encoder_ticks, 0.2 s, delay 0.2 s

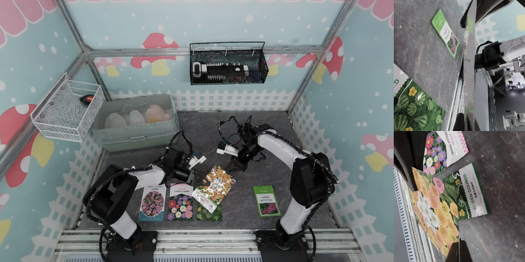R joints 20 103 79 -74 -41 -45, 248 -99 138, -31 58 -75, 78 -30 -55, 1. L joints -32 94 41 6 67 -25, 200 -1 122, -25 -92 -28, -40 -16 90, 4. Camera -119 43 881, 63 0 -78, 0 -100 0
2278,3216,2951,1209,1585,1538,1,1680,3118,2518,2113,2811,1767,4

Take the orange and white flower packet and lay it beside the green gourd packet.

2278,3216,2951,1209,1585,1538,33,1681,3113,2515,2122,2810,1755,0
